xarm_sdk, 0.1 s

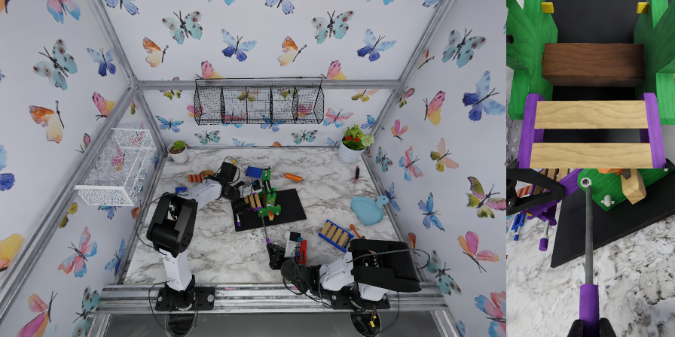R 166 -1 50, 76 52 -38, 16 -72 -68, 13. L 356 82 69, 14 -60 -79, -98 -21 -1, 83. Camera -117 68 881, 63 0 -78, -1 -100 0
right.set_servo_cartesian([166.0, -1.0, 50.5, -119.3, -39.2, -36.2])
right.set_gripper_position(113)
left.set_servo_cartesian([356.0, 82.2, 69.2, -179.1, -37.9, -78.6])
left.set_gripper_position(742)

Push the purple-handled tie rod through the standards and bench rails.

right.set_servo_cartesian([190.1, -1.7, 60.0, -116.4, -38.7, -41.4])
right.set_gripper_position(0)
left.set_servo_cartesian([352.0, 80.8, 68.0, -180.4, -37.3, -78.4])
left.set_gripper_position(378)
